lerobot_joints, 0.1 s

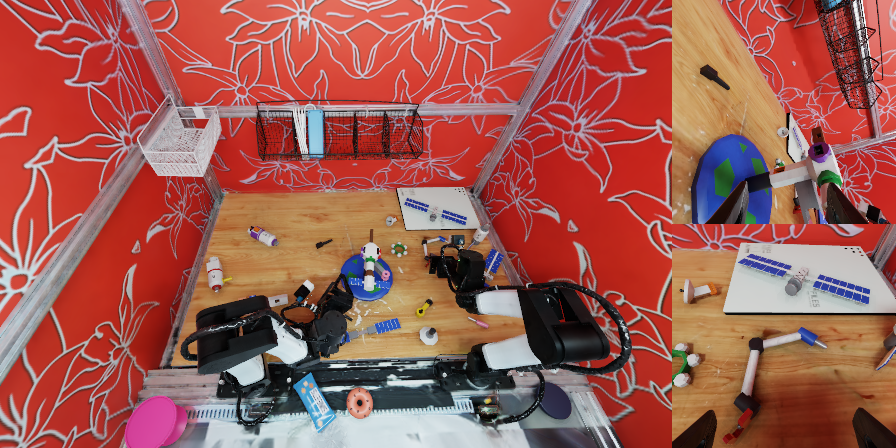R joints 3 82 18 36 5 0, 355 -302 74, 88 -5 -47, -4 -100 5, 94. L joints -71 89 15 64 -62 -72, 230 75 140, 98 -17 -8, 0 -45 89, 54. Camera -148 96 863, 64 -2 -77, -3 -100 1
{"right_j1.pos": 3.3, "right_j2.pos": 82.0, "right_j3.pos": 17.7, "right_j4.pos": 36.1, "right_j5.pos": 5.3, "right_j6.pos": -0.3, "right_grip.pos": 100, "left_j1.pos": -71.2, "left_j2.pos": 88.7, "left_j3.pos": 14.7, "left_j4.pos": 64.4, "left_j5.pos": -62.0, "left_j6.pos": -72.1, "left_grip.pos": 58}

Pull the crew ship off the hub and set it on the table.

{"right_j1.pos": 3.3, "right_j2.pos": 82.0, "right_j3.pos": 17.7, "right_j4.pos": 36.1, "right_j5.pos": 5.3, "right_j6.pos": -0.3, "right_grip.pos": 100, "left_j1.pos": -79.5, "left_j2.pos": 94.6, "left_j3.pos": 20.0, "left_j4.pos": 69.2, "left_j5.pos": -72.9, "left_j6.pos": -81.0, "left_grip.pos": 58}
